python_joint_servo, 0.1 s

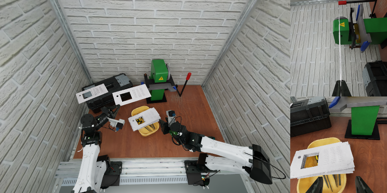R joints 60 60 35 -2 32 25, 246 -65 199, 83 38 -41, 35 -93 -15, 45. L joints 9 43 28 19 52 90, 278 218 314, 74 -67 4, 6 1 -100, 2. Camera -105 83 900, 62 -3 -79, -2 -100 3
right.servo_j([1.048, 1.055, 0.604, -0.031, 0.556, 0.439])
right.gripper.move(0.045)
left.servo_j([0.163, 0.758, 0.492, 0.339, 0.903, 1.570])
left.gripper.move(0.002)

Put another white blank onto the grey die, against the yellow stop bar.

right.servo_j([1.080, 0.992, 0.436, 0.273, 0.679, 1.009])
right.gripper.move(0.046)
left.servo_j([-0.255, 0.731, 0.419, 0.335, 0.452, 1.572])
left.gripper.move(0.000)
